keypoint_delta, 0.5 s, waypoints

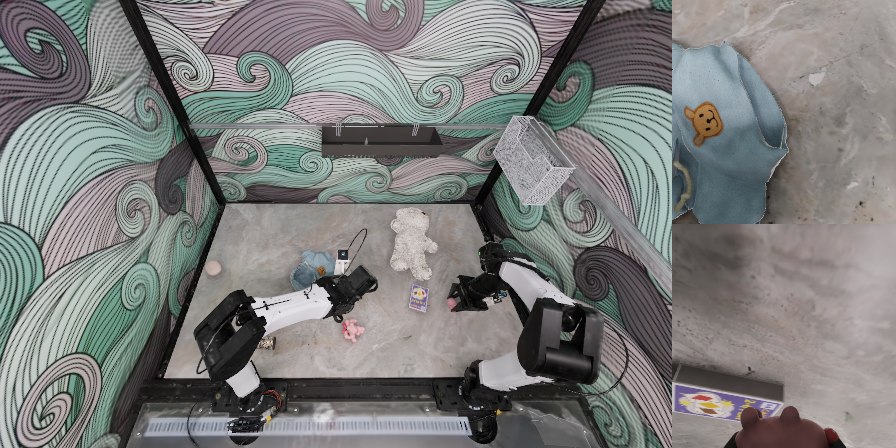R 368 804 355, -35 94 0, 5 2 -100, 39. L 21 779 419, 0 71 70, 100 1 -1, 74. Camera 881, 0 76 64, 100 0 0

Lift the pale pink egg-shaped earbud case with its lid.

R471503535473488494455478504 L425499508493497509485499494
